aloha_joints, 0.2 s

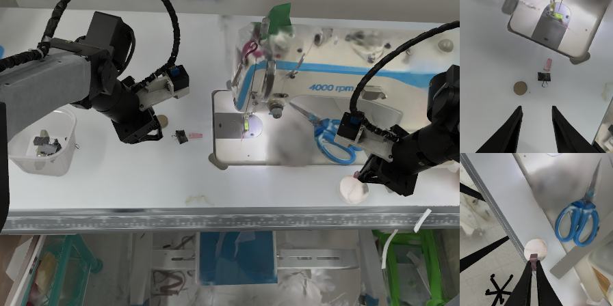R joints -18 101 69 -55 -20 -80, 325 -300 79, 15 30 -94, 88 -47 -1, 9. L joints -15 121 88 -38 19 47, 439 71 55, 21 -41 -89, -91 -42 -2, 45. Camera 5 2 691, 51 -10 -86, -4 -100 9
[-0.269, 2.110, 1.534, -0.657, 0.340, 0.815, 0.48, -0.320, 1.769, 1.210, -0.958, -0.341, -1.394, 0.10]

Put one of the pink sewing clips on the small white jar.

[-0.274, 2.139, 1.546, -0.617, 0.411, 0.860, 0.49, -0.320, 1.759, 1.205, -0.952, -0.342, -1.389, 0.01]
